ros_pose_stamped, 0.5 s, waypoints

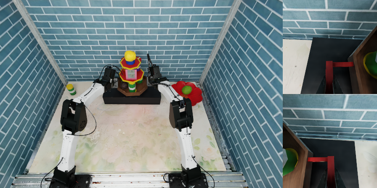R 628 -153 145, 75 6 -66, 7 -100 -1, 10. L 606 147 146, 75 6 -66, 7 -100 -1, 10. Camera -120 -52 890, 64 -2 -77, -1 -100 1
right_pose: {position: {x: 0.6281, y: -0.1525, z: 0.1453}, orientation: {x: -0.911, y: -0.029, z: -0.412, w: 0.018}}
right_gripper: {position: 0.0100}
left_pose: {position: {x: 0.6062, y: 0.1466, z: 0.1462}, orientation: {x: -0.911, y: -0.031, z: -0.410, w: 0.018}}
left_gripper: {position: 0.0099}

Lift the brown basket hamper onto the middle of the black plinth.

right_pose: {position: {x: 0.6281, y: -0.1526, z: 0.1323}, orientation: {x: -0.911, y: -0.029, z: -0.412, w: 0.017}}
right_gripper: {position: 0.0000}
left_pose: {position: {x: 0.6063, y: 0.1437, z: 0.1324}, orientation: {x: -0.910, y: -0.036, z: -0.414, w: 0.013}}
left_gripper: {position: 0.0000}
